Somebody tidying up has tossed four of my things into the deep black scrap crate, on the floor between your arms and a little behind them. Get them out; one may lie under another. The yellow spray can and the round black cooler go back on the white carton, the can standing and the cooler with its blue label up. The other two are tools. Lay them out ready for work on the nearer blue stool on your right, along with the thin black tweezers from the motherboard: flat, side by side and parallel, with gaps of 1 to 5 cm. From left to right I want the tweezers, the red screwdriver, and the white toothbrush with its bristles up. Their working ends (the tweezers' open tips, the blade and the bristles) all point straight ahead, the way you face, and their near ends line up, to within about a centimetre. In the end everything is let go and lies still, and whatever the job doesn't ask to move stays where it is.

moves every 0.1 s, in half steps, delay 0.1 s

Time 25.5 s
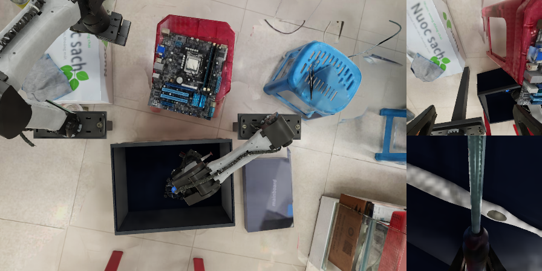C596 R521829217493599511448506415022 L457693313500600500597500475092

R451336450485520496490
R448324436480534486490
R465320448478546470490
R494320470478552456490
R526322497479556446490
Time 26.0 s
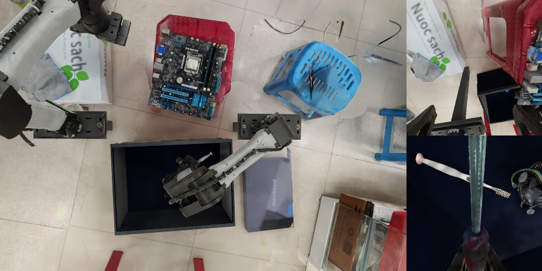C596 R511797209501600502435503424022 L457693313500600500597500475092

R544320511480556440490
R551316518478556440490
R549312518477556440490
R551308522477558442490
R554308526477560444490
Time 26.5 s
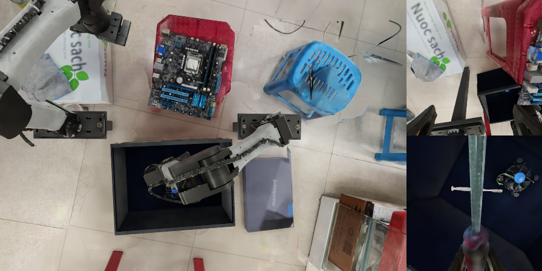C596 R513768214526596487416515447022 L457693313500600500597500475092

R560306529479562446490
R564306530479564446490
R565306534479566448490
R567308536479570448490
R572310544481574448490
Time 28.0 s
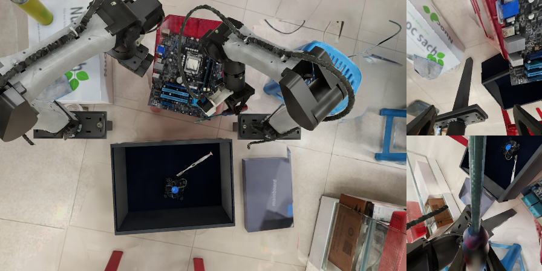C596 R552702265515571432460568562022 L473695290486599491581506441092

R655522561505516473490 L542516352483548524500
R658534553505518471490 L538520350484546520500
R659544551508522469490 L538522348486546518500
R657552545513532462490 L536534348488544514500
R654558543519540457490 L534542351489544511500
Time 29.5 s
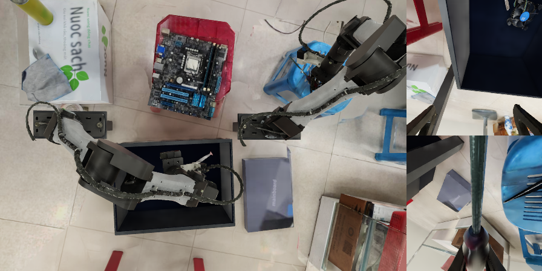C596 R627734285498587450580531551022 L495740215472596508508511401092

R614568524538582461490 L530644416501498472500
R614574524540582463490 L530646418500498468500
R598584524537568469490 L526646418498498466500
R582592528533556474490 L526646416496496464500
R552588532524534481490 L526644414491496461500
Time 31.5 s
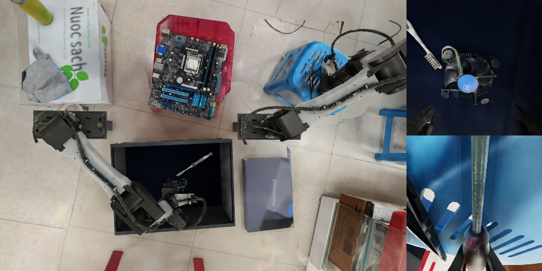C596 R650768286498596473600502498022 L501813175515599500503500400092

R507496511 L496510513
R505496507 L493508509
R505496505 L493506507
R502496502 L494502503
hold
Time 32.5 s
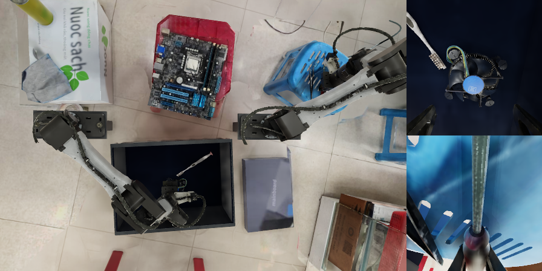C596 R652768288500597477600499498022 L500814177515599502504501400092

R495498493
R495498493496500502515 L506512499498502500500
R495498495496500502515 L512526501
R497498494496500502513 L514536500
R497498494 L514536502
R500480496 L508528503
R502462498 L506520501500506504500
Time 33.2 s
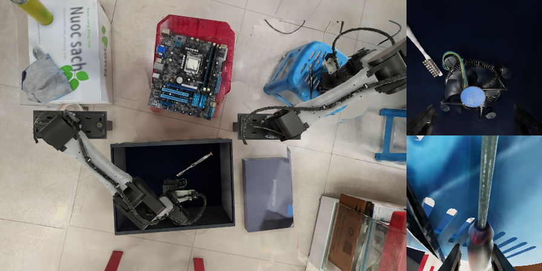C596 R651768287499597476600501498035 L502820177516599501505500400092

R504442500 L504512500500506504500
R502430498 L504508500500506504500
R493420493 L502504500
R487412490 L500504500
R484416488497500504500
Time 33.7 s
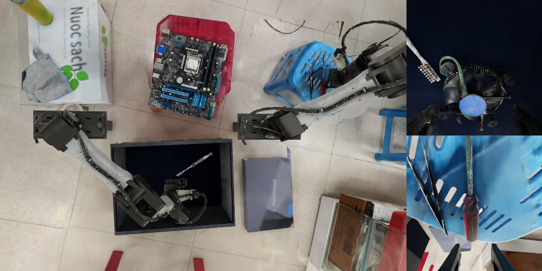C596 R653754289501597477600498498035 L503822177516599501504500400092

R486424488497500506500
R484456486495500507500
R484484486493500507500
R489500489495500507500
R493504493
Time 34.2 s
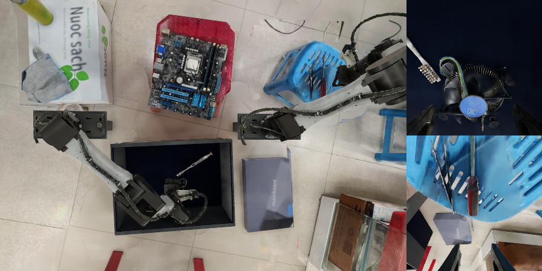C596 R652742288500597477600499498035 L503822177515599501503500400092

R498504496
R500504496
R500504498
R502506498
R502504500
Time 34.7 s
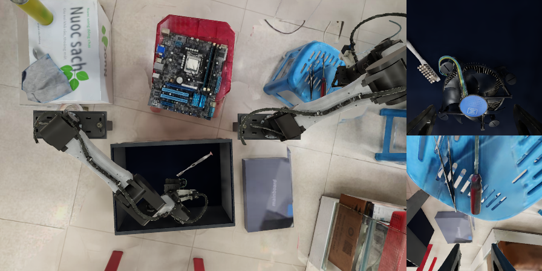C596 R652742288499597476600500498035 L503822177514599500502500400092

R502504500
R500504500
R500506500
R498506498
R498506498
hold
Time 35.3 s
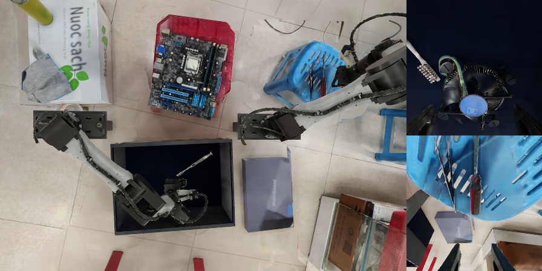C596 R652742288499597476600501498035 L503822177514599500502500400092

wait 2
L498508502500502498500
L497516506500504498500
L499522506500508498500
L500524504500510500500
L506524499500508498500
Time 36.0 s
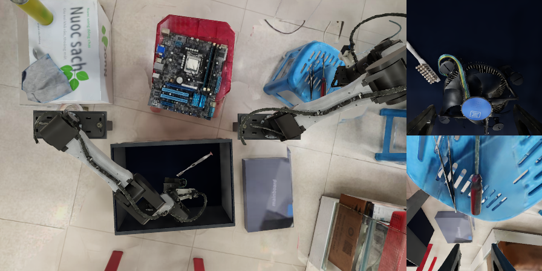C596 R652743288499597476600501498035 L502826178514599500500500400092

L508522497
L504522500
L502522504
L500520504
L500516504
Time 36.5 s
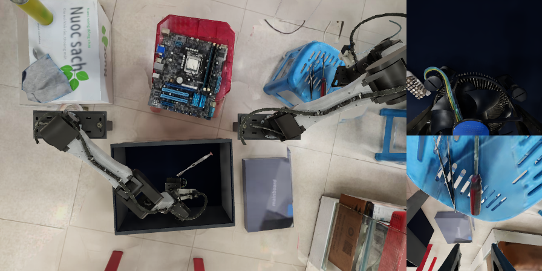C596 R652743288499597476600501498035 L504830177516599498498499400092

L499508506
L499502506
L499498506
hold
hold
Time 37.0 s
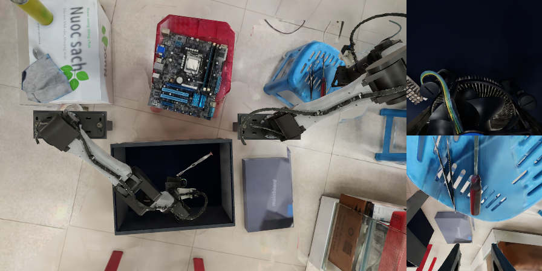C596 R652743288499597476600500498035 L504831177515599499498500400092

hold
hold
hold
hold
hold
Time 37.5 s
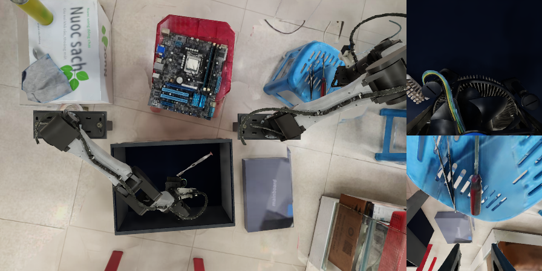C596 R652743288499597476600501498035 L503831178514599500498500400092

hold
R500500500500500500505 L502498498500500500460
R500500500500500500505 L502498498500500500460
L502498498500500500460
L503498496500500500460
L503498496500500498460
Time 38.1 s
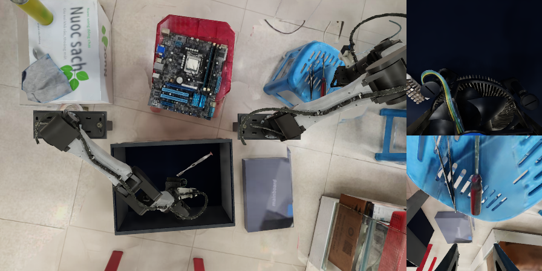C596 R652743288499597476600501498040 L503831178514599500498501400086

L503500496
hold
hold
L503484496
L505468493
L507448493
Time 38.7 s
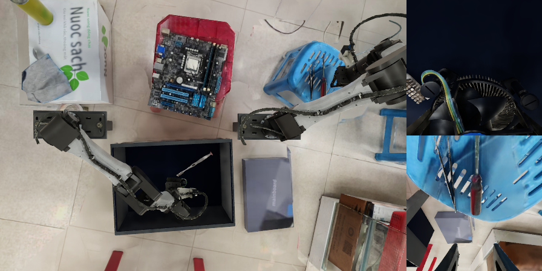C596 R652743288499597476600501498040 L503831179514599500498501400086

L514428486
L527398476493500495490
L540374467489500493490
L541350493489502507490
L539338523491504521490
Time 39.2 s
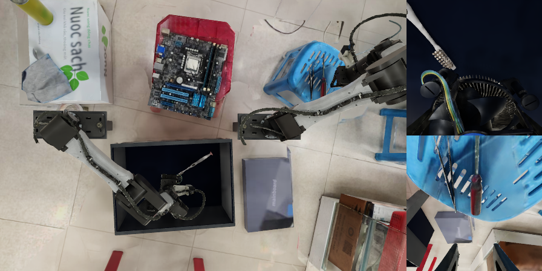C596 R652743288499597476600501498040 L498821184507600506497506400086

L526330551492510533490
L510328565493516541490
L484328568492522545490
L468328564490526548490
R474486501490486503500 L458324566486528546490
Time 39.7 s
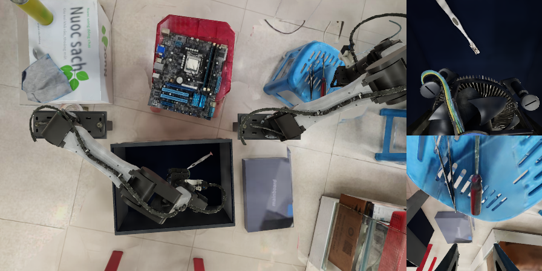C596 R652743288499597476600501498040 L504788197487599502492501400086

R448474500481472508500 L454322566483526544490
R407454499470450516500 L450318569481524541490
R385432498462436521500 L448318569479524539490
R376414491463426523500 L442318570474522535490
R377408485461424525500 L436318570472520534490
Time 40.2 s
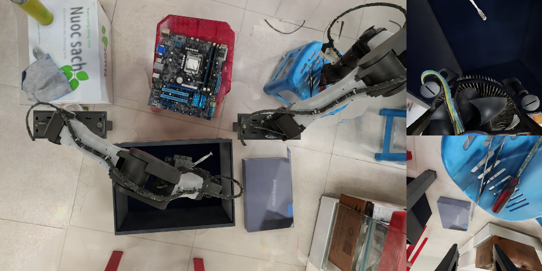C596 R637739289499593462597511523040 L501760210471595496482490402086

R374408473459424529500 L430318573471518530490
R371408466460424531500 L428318571469516526490
R366406458460424535500 L424322572468514522490
R365404452460424537500 L419324575468510518490
R362402446461424541500 L411330578469506514490
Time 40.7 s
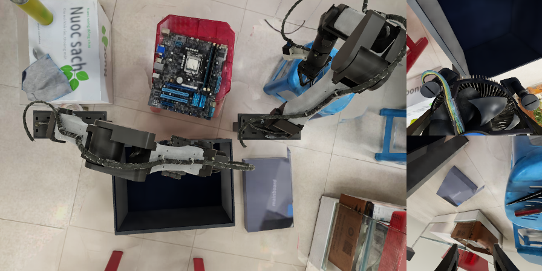C596 R611726288510583445569534564040 L496729227463591484476474406086

R357402439459426543500 L407334580469502512490
R352402428461434541500 L402344585473496507490
R351402420462440539500 L396354589476490505490
R356410409467454530500 L385380599487474506490
R363416404472466522500 L380402606495462507490
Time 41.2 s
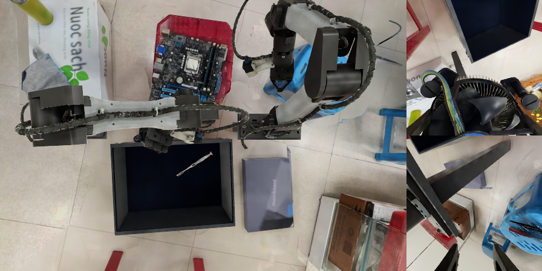C596 R583712281525576440519557580040 L486702248469591471481464408086

R372426397479484509500 L375448614504450516490
R380434394486498498500 L375482616509442521490
R390442389491508489500 L379526612511442525490
R395448386496514484500 L386550605511446523490
R401458381500516482500 L397572599512454515490
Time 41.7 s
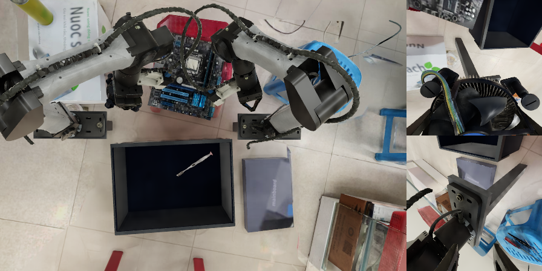C596 R556703262537573442497563578040 L463698278477591465527471408086

R404466377503518479500 L408584600515458508490
R411488368506514481500 L413600597517460504490
R413508366510510483500 L415606597518462502490
R420550371515504490500 L415610595524464497490
R421580381522500497500 L415612597527464493490
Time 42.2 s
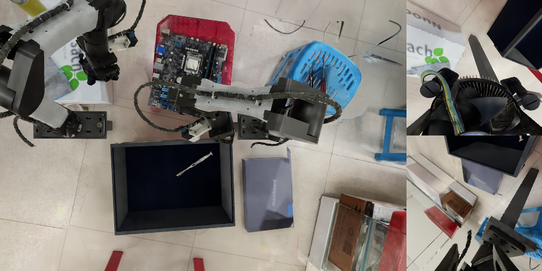C596 R541703240548572450497559581040 L446715297484593466556480419086

R429614400525496509500 L413614595531464490490
R431634414526492517500 L413614597535464488490
R437648429525490525500 L413616595540466485490
R440658439526486531500 L413614595546466484490
R441664447525484539500 L415616595552470481490
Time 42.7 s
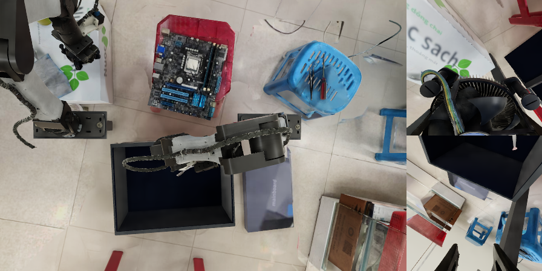C596 R534731220553580471483543589040 L423740315498598482579491439086

R444666451524482543500 L418618599556470481490
R446668454520482550500 L438614588552480481490
R448670456519482552500 L457608580546486484490
R450670458517484556500 L488588562535498488490
R450672458516484561500 L504574550527502491490
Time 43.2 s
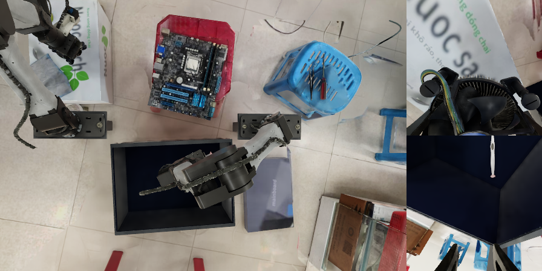C596 R533765213538592493460523589040 L408765323506600503588496453086

R446670456510486565500 L510554545521504493490
R442668453504486568500 L509544537517504494490
R436658454499492561500 L510532529513504494490
R432648454494496551500 L511526521511502495490
R437618461493502537500 L512514515509502493490
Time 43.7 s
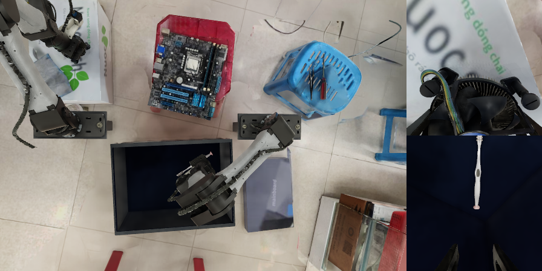C596 R533797210515599504446504584040 L408775327506599508588499452086

R446594468491504527500 L514506512507502493490
R461548477494504517500 L514500512507502493490
R471520481496504513500 L511498511507502493490
R480500486497504508500 L513498508505502493490
R480498486497502508500 L515498506505502493490
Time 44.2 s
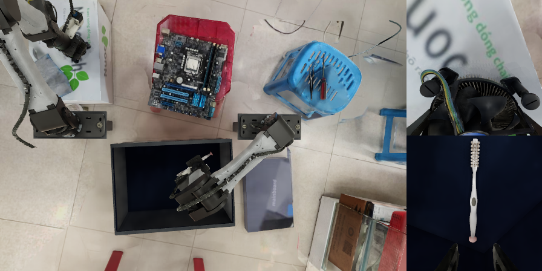C596 R528813207504600502446500584040 L408776328506599510588500452086

R484498488497502506500 L512500502503502494490
R485498490499502506500 L510500501
R487498490 L506500497
R491498491 L505500495
R493498493 L503500496
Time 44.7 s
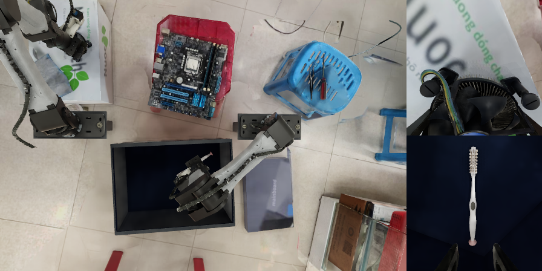C596 R527813206501600501447500585040 L409776329509599512588498452086

R498498498 L501500496
hold
hold
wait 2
R504534501500502500500 L498500500500500500514
R511570505500504500500 L498500500500500500508
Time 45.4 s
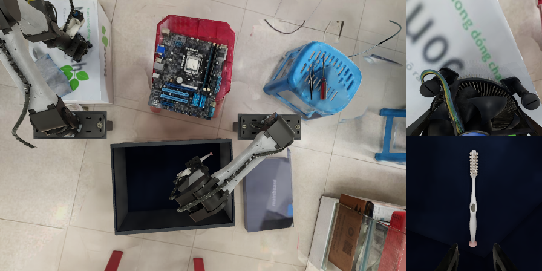C596 R526813206500600501447499585040 L410776329509599512588498452086

R515594506 L498488502500500500507
R526594517501504496500 L500478502
R522576515 L500462502
R511560507 L499446504
R506544501 L497430508
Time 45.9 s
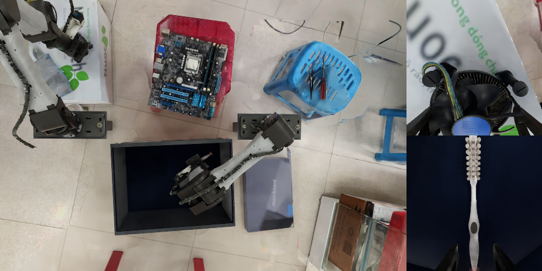C596 R527829206499600500448500586040 L410774328509599511587497452092

R509534505 L497424508
R513526510503500494500 L500402500
R516522512505500493500 L501384496
R518516514505500493500 L501382492
R520512514503500494500 L501394490
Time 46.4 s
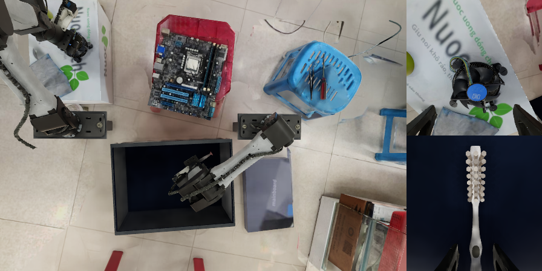C596 R525834204498600499449500586040 L409757331508599515587500451092

R520510516503500494500 L503438479490500499500
R520510516503500494500 L507472475488500498500
R520508516503500494500 L505492479490500497500
R520508516503500494500 L501492490
R518508514503500496500 L500492498
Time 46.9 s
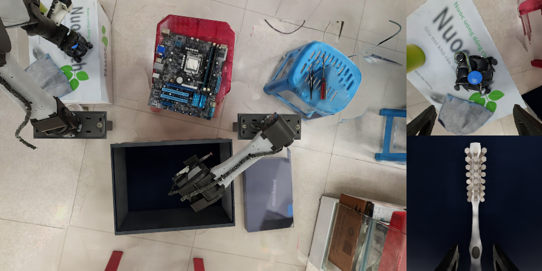C596 R526834205499600500449500586040 L409747329509599512587498451092

R513506508 L500492500
R506502503 L499492504
L497492506
L497492508
L497492510
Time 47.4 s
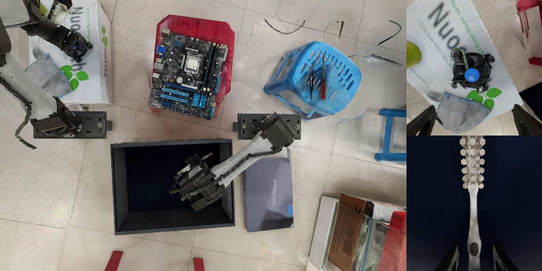C596 R527835206500600501449499586040 L410747328510599510587497451092

L499494508
L499498504
hold
hold
hold
R502500498500498500461
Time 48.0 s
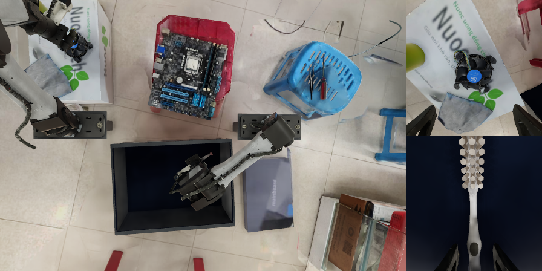C596 R527835206500600501449499586040 L409746329509599511587497451092

R502502498500498498461
R500502498500500500484
R498502500500500500491
R498502500500500500490
R498502500500500500490
R496472499
R494442497
R487398494500498498490
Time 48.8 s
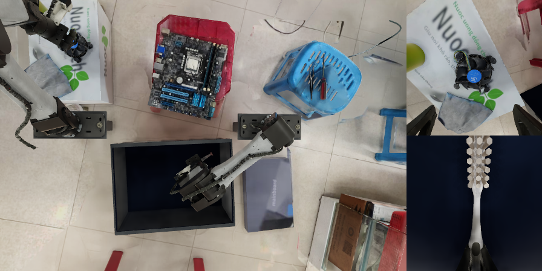C596 R530833208503600503448499586011 L409746329509599511587497451092

R467364478496496502490
R443338467489496495490
R437326465486494486490
R452322484486504471490
R478322503489510461490
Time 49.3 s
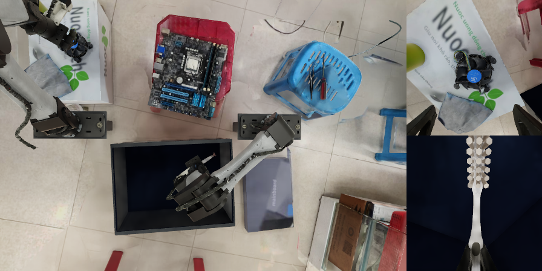C596 R526808207509600502448503585011 L409746329509599511587497451092

R508322517488516453490
R527318525487520447490
R534314528485526447490
R534310528484530450490
R538308532482530452490
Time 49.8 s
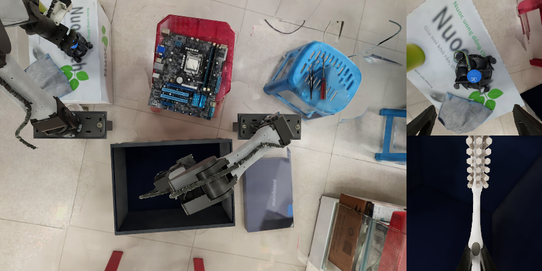C596 R522771210533594490467522592011 L409746329509599511587497451092

R540306533480532452490
R547306537478532454490
R549306538477530459490
R556306543471528463490
R558306547468524468490
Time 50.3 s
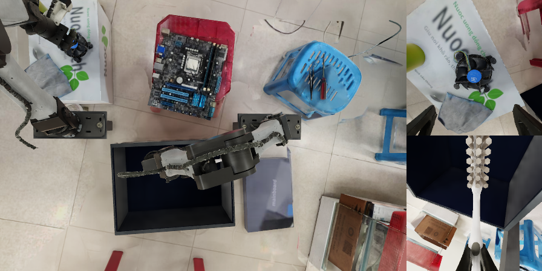C596 R524741217547584472491536593011 L409746329509599512587497451092

R566312558461518479490
R569318566456510487490
R581340585450500504490
R584360596446490519491
R596396607450480532490
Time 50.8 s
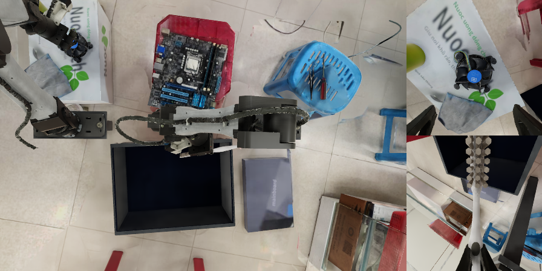C596 R533708236542573446506558581011 L409746329509599512587498451092

R596422611457472544491
R604452608468466548490
R606470606474464550490
R615488597483466542490
R620498592488472534490
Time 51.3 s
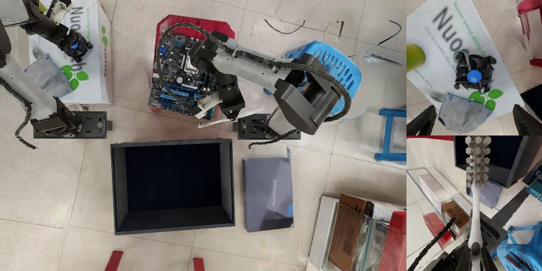C596 R549701262524572435485569570011 L409746329509599512587498451092

R633508582494484519490
R639516580499496506490
R648530572505512489490
R650542572512524480490
R654550570519538471490
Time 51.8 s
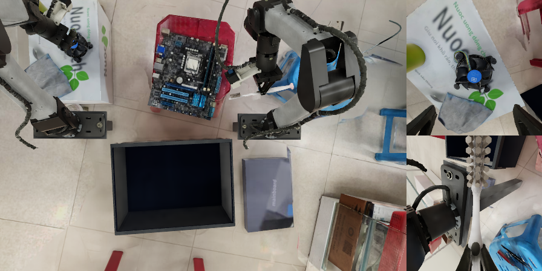C596 R572706277514573433490568572011 L409746329509599512587498451092

R654554570526546465490
R651556566529554460490
R649558560531558456490
R646556553531564456490
R643556549533568458490
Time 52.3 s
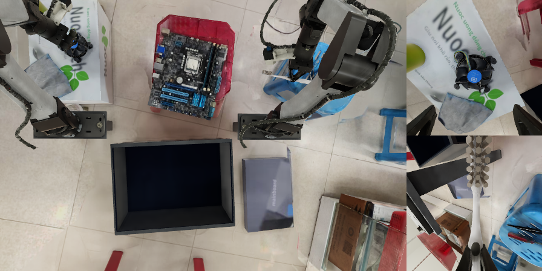C596 R603719290503581442539552576011 L409746329509599512587498451092

R642556543535572459490
R640556541536574461490
R640558537538576465490
R639558535540576467490
R641560535543578471490
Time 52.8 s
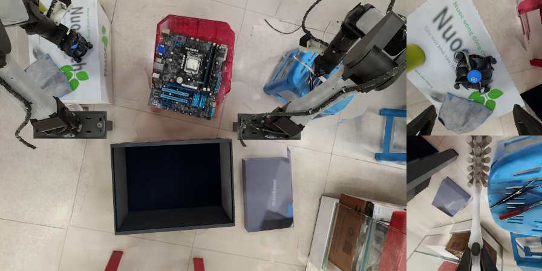C596 R631732295498591460582525552011 L409746329509599512587498451092

R642562537547578474490
R644572537552576477490
R644578537556576481490
R619588534550560484490
R597592536543546487490
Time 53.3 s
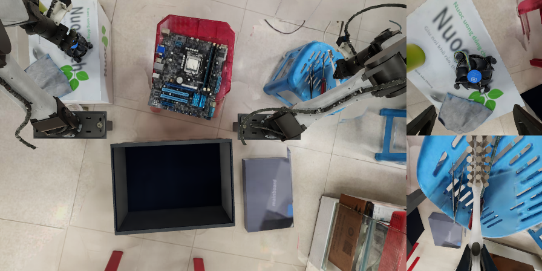C596 R654747296496599484599507513011 L409746329509599512587498451092

R559584533529526490490
R535574536521512491490
R524554529515504492490
R525542523511502491490
R525530521511502491490
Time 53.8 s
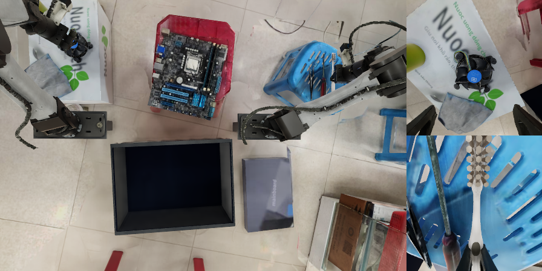C596 R660765298496600495600504499011 L409746329509599512587498451092

R523524521509502493490
R521512520509502493490
R518504516507502495491
R513502510505500495490
R509500507
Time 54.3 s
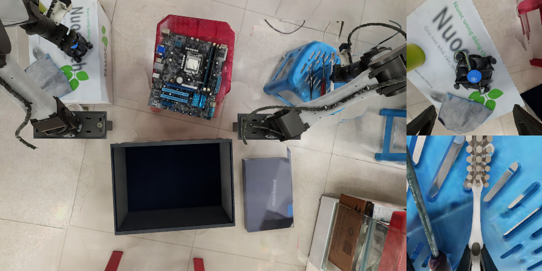C596 R662768299498600498600502499011 L409746329509599512587498451092

R509500507
R509500507
R507500505
R507500505
R507500505
R504500503
R504500503
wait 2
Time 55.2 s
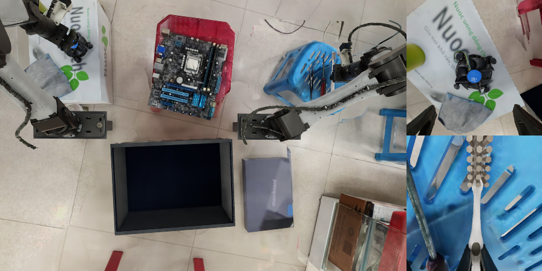C596 R663769300499600499600501499011 L409746329509599512587498451092

hold
hold
hold
R498500498498500502526
R498500500500500500526
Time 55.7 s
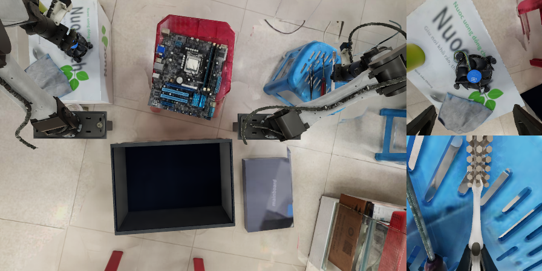C596 R663769300500600499600500499013 L409746329509599512587498451092

R500500500500500500520
R496500497
R493500495
R493500495
R493500495
R493500495
R493484495
R495468495
R495450495
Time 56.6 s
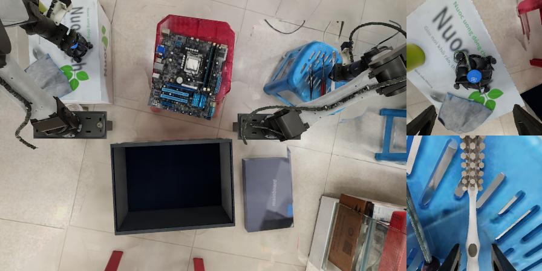C596 R663769301500600500600500499035 L409746329509599512587498451092

R498430498
R509404505
R515386508
R513386506
R506392501
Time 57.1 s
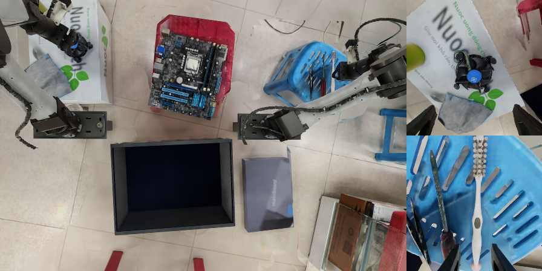C596 R663755301500600500600500499035 L409746329509599512587498451092

R500406498
R498414498
R500434500
R504452503
R511464505
